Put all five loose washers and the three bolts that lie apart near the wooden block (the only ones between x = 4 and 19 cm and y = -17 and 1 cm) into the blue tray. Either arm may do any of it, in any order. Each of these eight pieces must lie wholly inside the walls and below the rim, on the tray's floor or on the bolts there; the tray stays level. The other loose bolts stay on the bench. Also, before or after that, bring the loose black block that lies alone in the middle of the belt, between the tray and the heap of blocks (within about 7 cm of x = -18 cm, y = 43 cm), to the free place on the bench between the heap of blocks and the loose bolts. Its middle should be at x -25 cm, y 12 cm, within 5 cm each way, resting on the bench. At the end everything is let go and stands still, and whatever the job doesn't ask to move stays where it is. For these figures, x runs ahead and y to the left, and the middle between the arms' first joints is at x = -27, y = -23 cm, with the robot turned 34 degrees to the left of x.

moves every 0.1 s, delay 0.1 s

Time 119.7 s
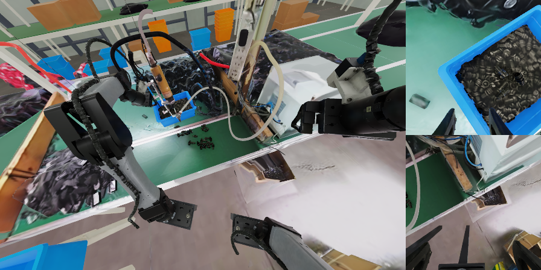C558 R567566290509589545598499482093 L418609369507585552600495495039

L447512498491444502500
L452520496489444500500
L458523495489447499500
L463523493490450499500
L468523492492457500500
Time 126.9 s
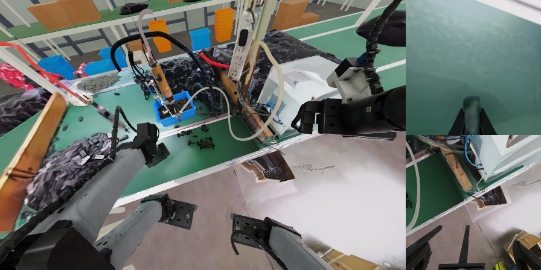C558 R567566290509589545598499482093 L439635296479594528581500559017

L498511508503499502490
L497505510503499502490
L497499510504499502490
L498499505503499501490
L499499503
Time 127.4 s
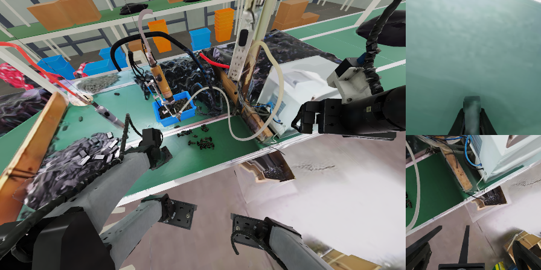C558 R567566290509589545598499482093 L438637298478593530581500559017

hold
hold
hold
L499496502502499501540
L499492503504499501540
L500481503505499501540
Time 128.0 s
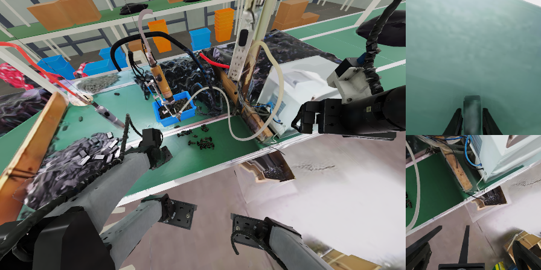C558 R567566290509589545598499482093 L438637298478593530580500560054

L501470503506499501521
L504454498505500500515
L506441495503500500506
L507437492
L508444486
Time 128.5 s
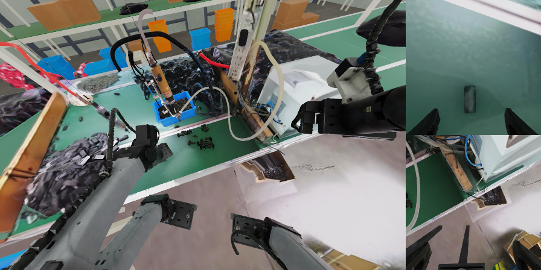C558 R567566290509589545598499482093 L440622299478590538581495559074

L506464482493498500500
L503478482490498500500
L500487487492498501500
L499490492495498501500
L499490497
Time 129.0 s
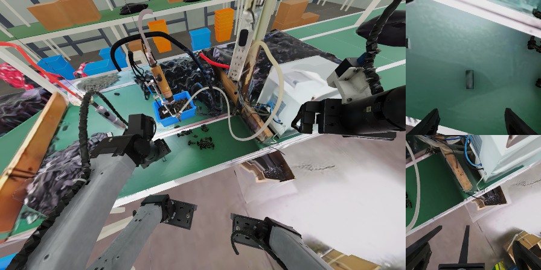C558 R567566290509589545598499482093 L442615293479593529580500559074

L498489501
L498488503503499502500
L498487504503499502500
L498489504503500501500
L498492502
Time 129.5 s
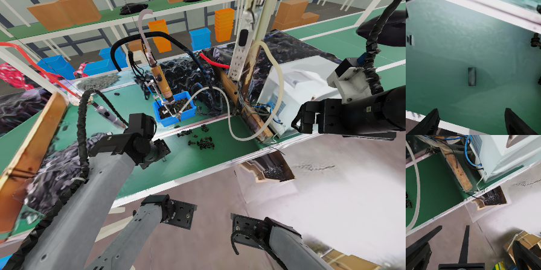C558 R567566290509589545598499482093 L442613294478593529580500560074

L499497500
hold
hold
hold
hold
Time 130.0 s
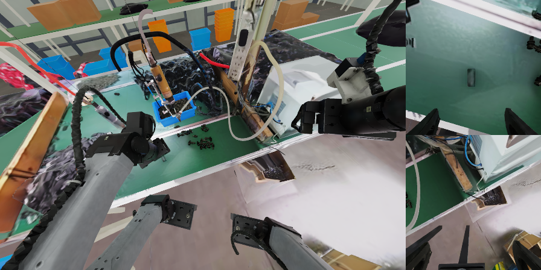C558 R567566290509589545598499482093 L442612294478593530580500560074

hold
hold
hold
hold
hold
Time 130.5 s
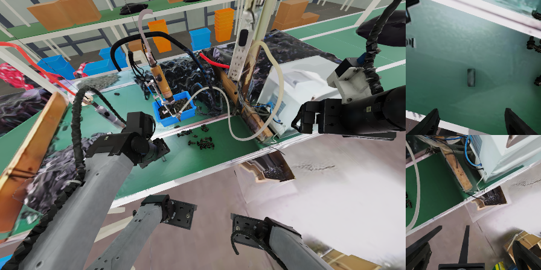C558 R567566290509589545598499482093 L442612294478593530580500560074

hold
hold
hold
hold
hold
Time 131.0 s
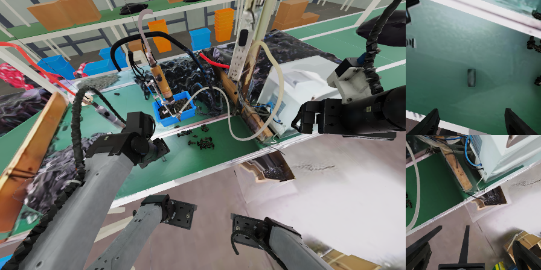C558 R567566290509589545598499482093 L442612294478593530580500559074

done
